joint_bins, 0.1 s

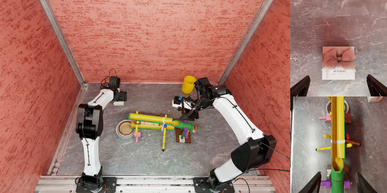R joints 15 92 92 -76 -34 -66, 294 -131 234, 6 58 -81, 100 -9 1, 53. L joints -8 122 97 -34 -5 -9, 524 249 81, 50 2 -87, 5 -100 0, 94. Camera -116 61 883, 63 -1 -77, 0 -100 1

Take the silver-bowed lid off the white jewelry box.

128 128 128 128 128 128 145 128 128 128 128 128 128 255
